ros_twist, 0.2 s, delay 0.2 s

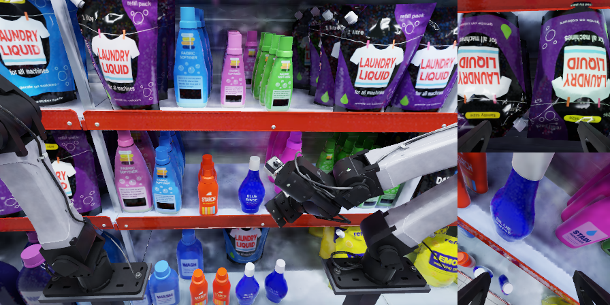R 162 -121 104, 78 24 -58, 50 -80 35, 92. L 110 588 225, 83 -1 -56, 2 100 0, 92. Camera -326 40 519, 87 -3 -49, -3 -100 1

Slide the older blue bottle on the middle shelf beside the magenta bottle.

right_twist: {linear: {x: 0.007, y: 0.044, z: 0.014}, angular: {x: 0.46, y: -0.29, z: -0.26}}
right_gripper: {position: 0.078}
left_twist: {linear: {x: 0.000, y: 0.000, z: 0.000}, angular: {x: 0.00, y: 0.00, z: 0.00}}
left_gripper: {position: 0.092}
